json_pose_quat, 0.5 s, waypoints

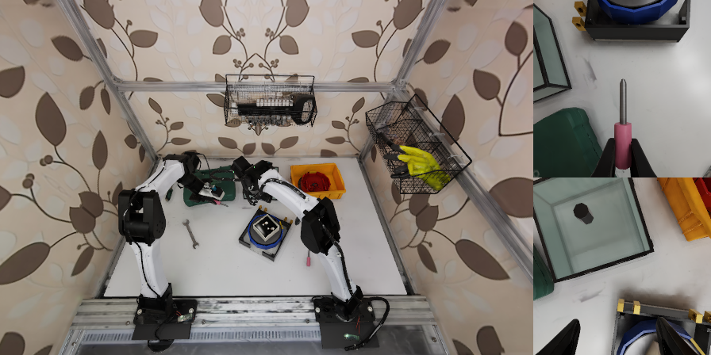R 400 -20 141, 41 -11 -91, -38 -92 -6, 70. L 383 174 113, -9 -53 -84, -91 40 -15, 14. Camera -121 -35 885, 63 -1 -78, -1 -100 0
{"right": {"position": [0.400, -0.020, 0.141], "rotation": [0.014, 0.956, -0.195, 0.216], "gripper": 0.070}, "left": {"position": [0.383, 0.174, 0.113], "rotation": [0.187, 0.510, -0.814, 0.206], "gripper": 0.014}}

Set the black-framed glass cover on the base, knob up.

{"right": {"position": [0.475, -0.015, 0.125], "rotation": [0.018, 0.938, -0.077, 0.339], "gripper": 0.060}, "left": {"rotation": [0.186, 0.506, -0.817, 0.208], "gripper": 0.012}}
